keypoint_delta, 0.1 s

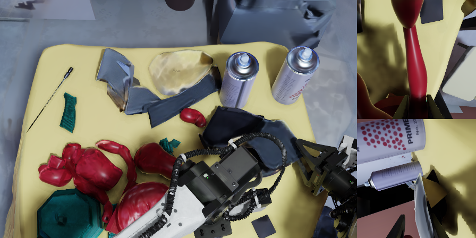R 262 895 282, -61 24 75, 0 95 -30, 33. L 61 860 128, 12 99 -4, 22 -7 -97, 23. Camera 953, 0 93 37, 100 0 0

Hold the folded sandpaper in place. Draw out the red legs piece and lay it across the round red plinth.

R501507502505508504507515496 L461479498509502548493497508
